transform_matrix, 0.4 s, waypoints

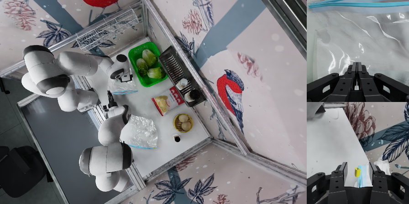R 187 233 94, 11 95 -31, 44 23 87, 36. L 369 271 44, -20 -12 -97, -94 31 16, 1. Camera 430 -113 1177, 4 8 -100, 86 -51 0
right matrix: -0.890 0.443 0.111 0.187 0.232 0.230 0.945 0.233 0.393 0.867 -0.307 0.094; gripper: 0.036
left matrix: -0.286 -0.936 -0.204 0.369 -0.941 0.315 -0.123 0.271 0.179 0.157 -0.971 0.044; gripper: 0.001

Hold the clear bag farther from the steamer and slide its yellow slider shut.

right matrix: -0.889 0.442 0.118 0.205 0.239 0.230 0.943 0.196 0.390 0.867 -0.311 0.106; gripper: 0.035
left matrix: -0.279 -0.936 -0.213 0.364 -0.944 0.308 -0.116 0.273 0.174 0.169 -0.970 0.077; gripper: 0.000
